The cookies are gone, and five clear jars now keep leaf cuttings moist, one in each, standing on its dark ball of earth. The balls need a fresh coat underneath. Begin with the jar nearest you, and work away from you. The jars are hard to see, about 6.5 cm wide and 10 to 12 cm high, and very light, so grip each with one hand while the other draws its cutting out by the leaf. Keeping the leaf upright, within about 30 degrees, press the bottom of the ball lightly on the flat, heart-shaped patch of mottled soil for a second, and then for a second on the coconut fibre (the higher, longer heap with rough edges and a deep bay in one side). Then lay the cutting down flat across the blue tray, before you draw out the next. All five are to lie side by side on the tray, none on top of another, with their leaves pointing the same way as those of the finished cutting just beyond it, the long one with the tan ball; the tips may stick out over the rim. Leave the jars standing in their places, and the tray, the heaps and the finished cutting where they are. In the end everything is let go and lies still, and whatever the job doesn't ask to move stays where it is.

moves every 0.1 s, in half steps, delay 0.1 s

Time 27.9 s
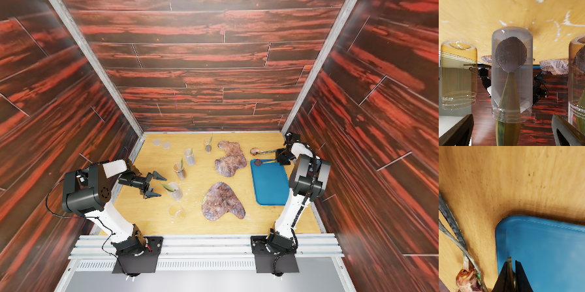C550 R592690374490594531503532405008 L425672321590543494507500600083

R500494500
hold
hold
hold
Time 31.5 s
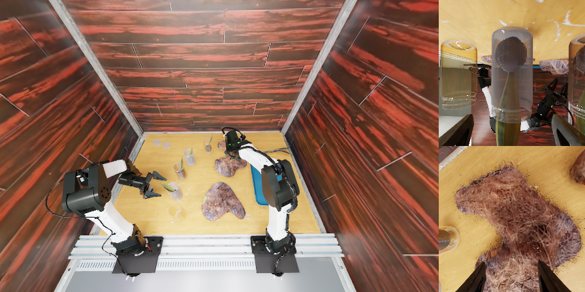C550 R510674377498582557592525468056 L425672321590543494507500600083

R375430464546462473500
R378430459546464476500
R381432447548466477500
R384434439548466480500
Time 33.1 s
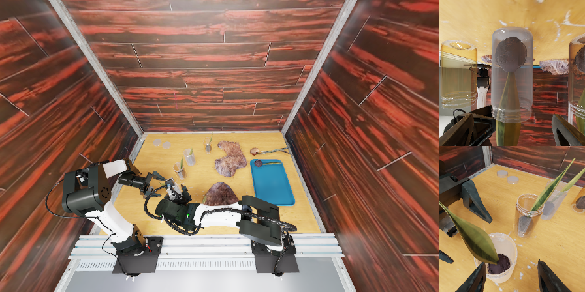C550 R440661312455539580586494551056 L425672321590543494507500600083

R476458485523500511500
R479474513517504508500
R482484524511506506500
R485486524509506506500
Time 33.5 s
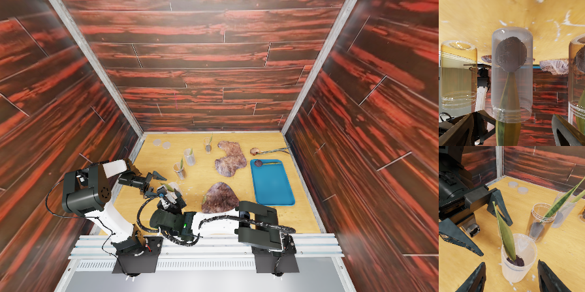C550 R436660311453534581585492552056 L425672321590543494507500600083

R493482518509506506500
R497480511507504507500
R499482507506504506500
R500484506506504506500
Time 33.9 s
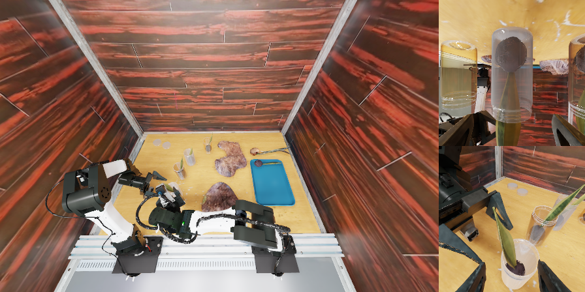C550 R436659312453534582585492552056 L425672321590543494507500600083

R500484506506504506500
R500486506506504506500
R500488506507504504500
R501490504506504503500
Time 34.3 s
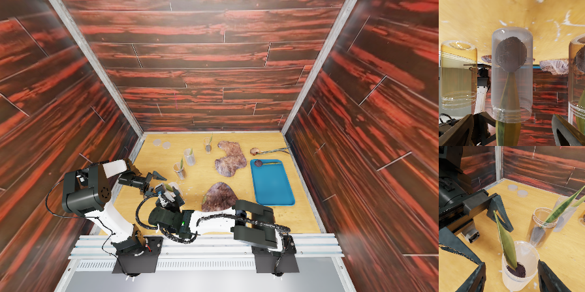C550 R435658313453532583586493551056 L425672321590543494507500600083

R503496503
hold
hold
R501504499
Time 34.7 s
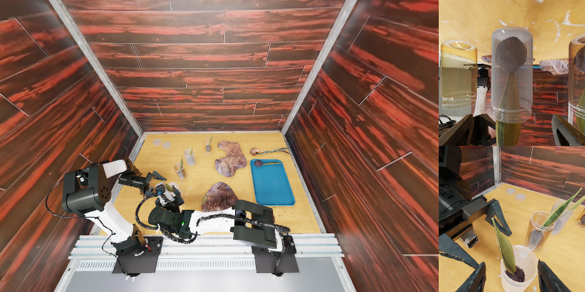C550 R435657313454529584587493550056 L425672321590543494507500600083

R501506499
R501506499
R501506499
R501504499
R501506499
R501504499
R503504500
R503504500
R501504499
R501504499
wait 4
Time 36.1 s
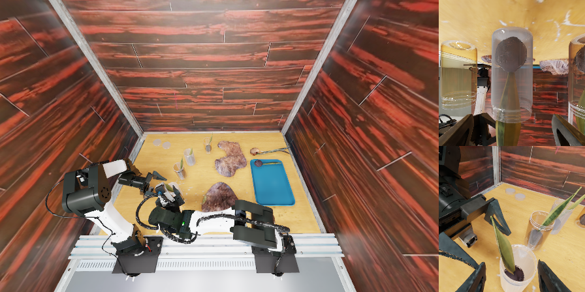C550 R436657313454530584587493550056 L425672321590543494507500600083

hold
R496502504
R493504510
R482508521
R472510534
R459506547
R452498551500496506500
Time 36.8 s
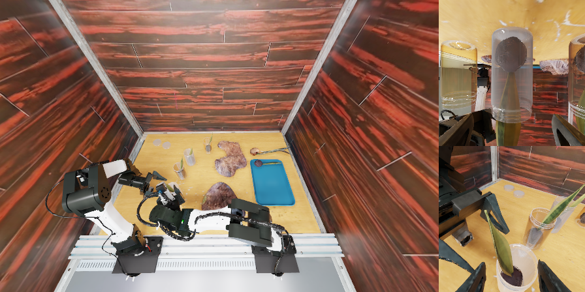C550 R434662318457532584587490549056 L425672321590543494507500600083

R454492544500496508500
R456488536500496508500
R466484520501496510500
R473480510503496508500
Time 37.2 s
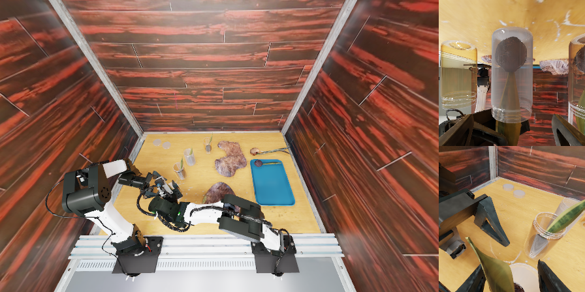C550 R430665324457533584587490548056 L425672321590543494507500600083

R482478504501496507460
R482478504501496507460
R482478504501496510461
R484478504503498508482
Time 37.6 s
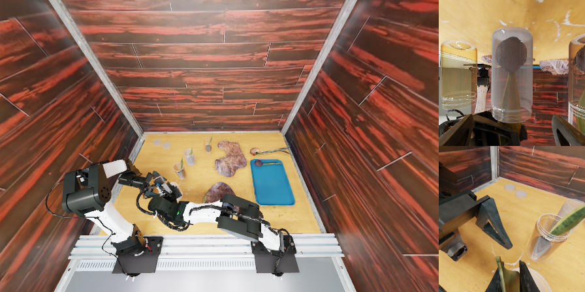C550 R429664324456532584586491549010 L425672321590543494507500600083

R487482504501498507490
R490484501500498506491
R493486501500500506491
R499488501 L499500501
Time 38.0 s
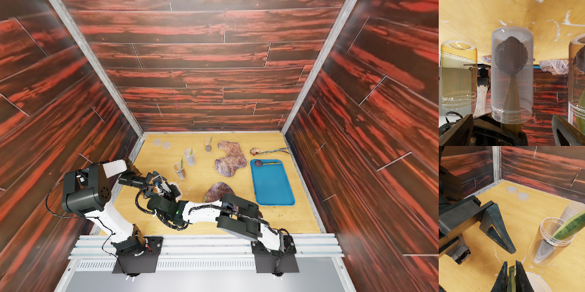C550 R427663325454531583586492550010 L425672321590543494507500600083

R501492501 L500500503
R508496500500500508491 L503504508500496500500
R514494500502500516491 L507508515503494500500
R527494498502500521491 L524512518503492500500
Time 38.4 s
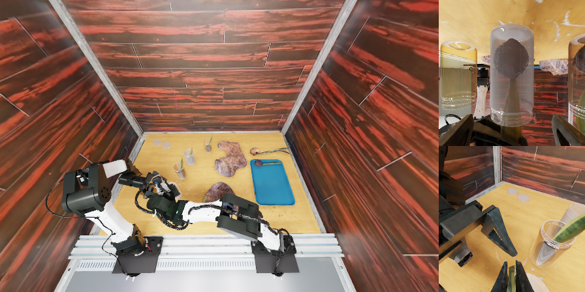C550 R427662325453529583586495551010 L425673322590544495506499600083

R535492498502500527491 L540516519501490499500
R533478498502500530491 L554512508500494497500
R530476498500500525491 L559510502
R521476498499500518491 L551506497499498496500
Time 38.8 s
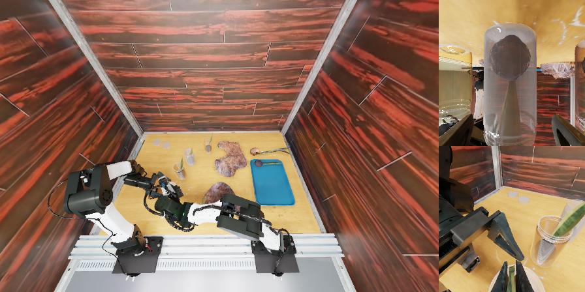C550 R431664325450524583586502551010 L432676321589545493508500600083

R516478498497500514491 L541502495
R513478498499500510491 L521498504500496494500
R513478496497500509491 L511496506500496494500
R513480496499500507491 L504494510501496496473
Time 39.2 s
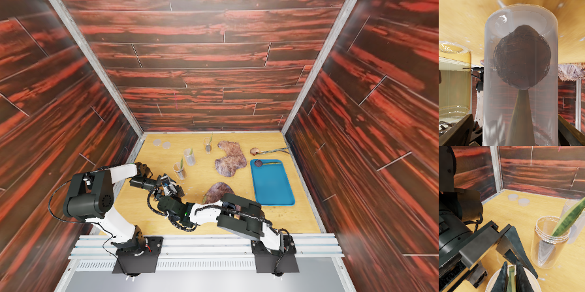C550 R431664325449522583586505551010 L437676319589545492509500600083

R513480496499500507491 L504494510501496496473
R511482497499502507491 L506494508501496496485
R504484499 L504496507501496496495
R501490499 L504496507501496496495
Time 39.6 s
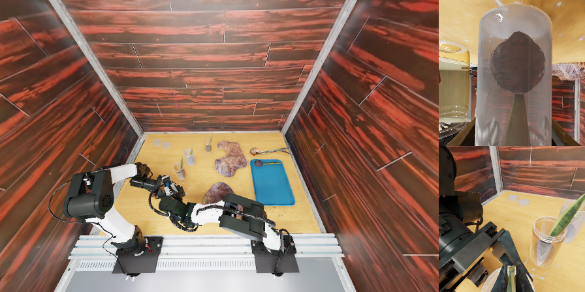C550 R433662325449521583586508551010 L437676320589544493508500600062

R501496499 L501496504500498497494
R501494499501500499491 L501496501500498497504
R500488500
R500466500501494496491
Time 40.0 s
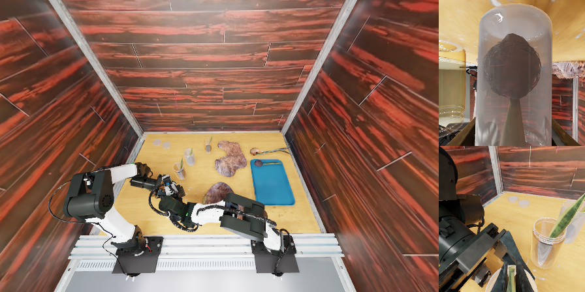C550 R433660325449521583586509551010 L437676320590543494507499600062

R497448497503490494491
R491418494503484491491
R487396496504480490491
R483380494504476487491
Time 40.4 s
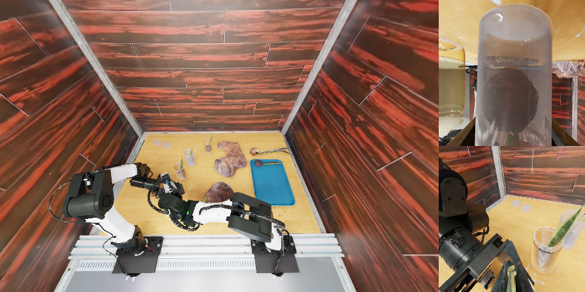C550 R432647324444520580583509556009 L437676320590543494507499600062

R482376493506474486491
R482382490506472483491
R482388487505472480491
R503416486505474477491
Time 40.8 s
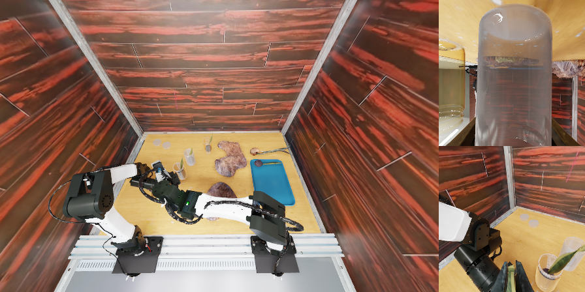C550 R430627324436517575577508564010 L437676320590543494507499600062

R524438487504476476491
R562480488503482477491
R589506492501486482491
R616542493501490484491
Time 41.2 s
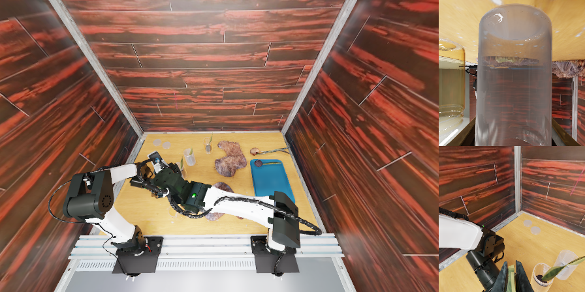C550 R439616323431520570572504570010 L437676320590543494507499600062

R629564495501492487491
R629570495503492491491 L501500499499500501521
R626562495503492497491 L501500499500500500521
R623552495504492501491 L500500500500500500514
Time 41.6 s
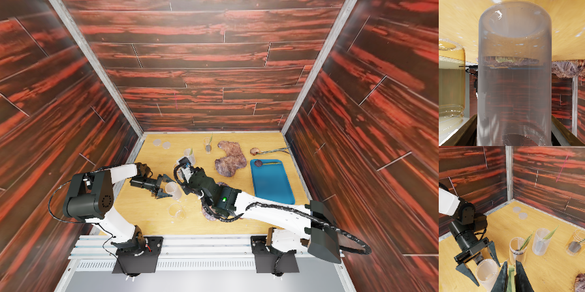C550 R464629322433526569572501570010 L437675320590543494507499600082

R620548495506492503491
R607552493507490501491
R593560494506490500491
R559572494503488497491
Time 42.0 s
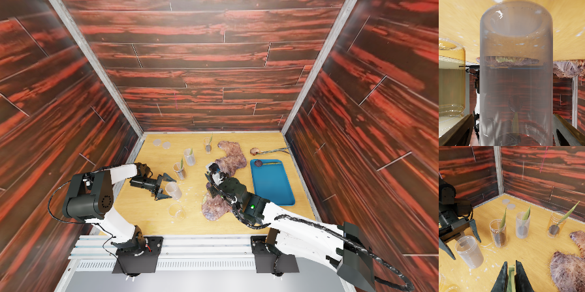C550 R488638323434524571573502568010 L437675320590543494507499600082

R534580494501488496491
R507586493497488489491
R496588493493488485491
R491576494490490482491
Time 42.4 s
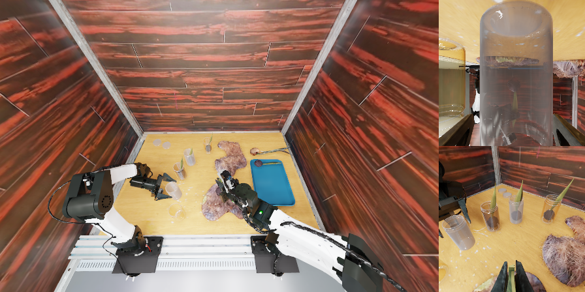C550 R494652321433529568572501570009 L437675320590543494507499600082

R493574496486494477491
R497560494487494479491
R501552493489496480491
R500540494491496483491
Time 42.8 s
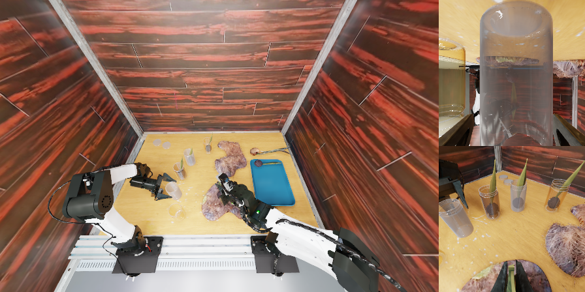C550 R494659321434537566571501570009 L437675320590543494507499600082

R499534496494496486491
R497528497496496487491
R497526497496496490491
R497524497496496490491
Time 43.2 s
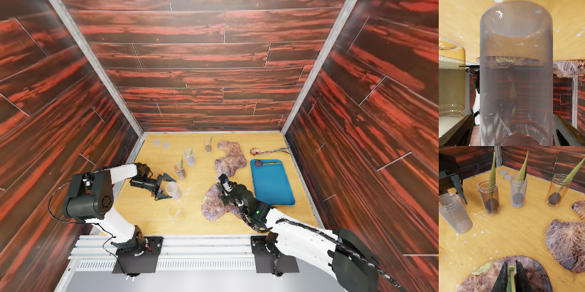C550 R494660321435538565571501570009 L437675320590543494507499600082

R497524497496496490491
R497520497497496492491
R499512499499496493491
R499510499
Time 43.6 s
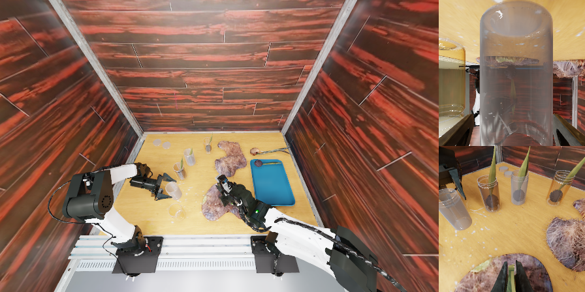C550 R494662320435541564570499572009 L437675320590543494507499600082

R499508499
R500508500
R503508500
R503508500
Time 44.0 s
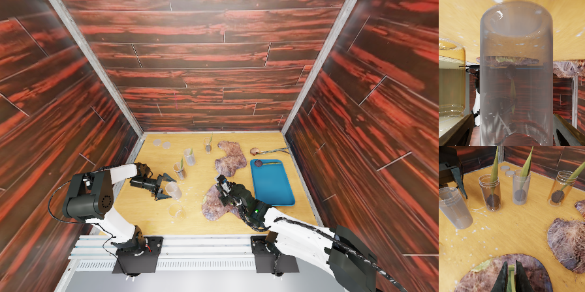C550 R493662321435541564569498572009 L437676320590543494507499600082

R504508499
R504506499
R504506499
R504506499
R504506499
R503506500
R503506500
R504506499
R501506499
R501506499
R501506499
R501506499
R500500500499500501491
R499494501501500504491
R499474501507500510491
R497454503513502515491
R501424507519502524491
R502392513524504532491
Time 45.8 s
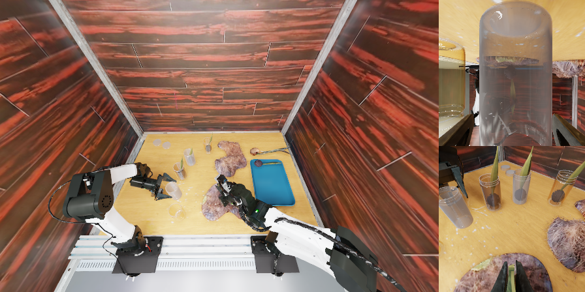C550 R495661320435540564569499572009 L437675320590543494507499600082

R509364540529508537491
R512348562530512535491
R516348603527520529491
R517352626526522525491
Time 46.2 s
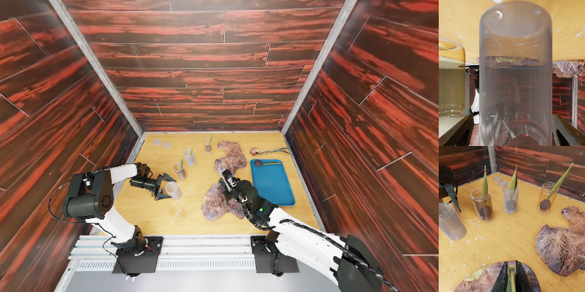C550 R499650329438532571576500565009 L437675320590543494507499600082

R518382647521526518491
R523404654518526513491
R523420654520524511491
R523424654521524513491
